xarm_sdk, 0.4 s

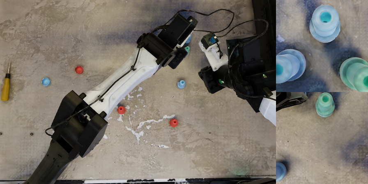R 355 -206 85, 39 19 -90, 44 -90 0, 40. L 449 -116 24, 35 -32 -88, -69 -72 -1, 25. Camera 155 11 752, 21 -1 -98, -2 -100 1
right.set_servo_cartesian([354.8, -205.8, 85.2, -180.0, -25.7, 25.9])
right.set_gripper_position(361)
left.set_servo_cartesian([448.7, -115.8, 23.7, -179.5, -28.5, -44.0])
left.set_gripper_position(227)

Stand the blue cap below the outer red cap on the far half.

right.set_servo_cartesian([355.5, -205.6, 85.9, -180.1, -26.0, 26.0])
right.set_gripper_position(364)
left.set_servo_cartesian([450.3, -116.1, 18.8, -179.6, -29.0, -43.8])
left.set_gripper_position(349)
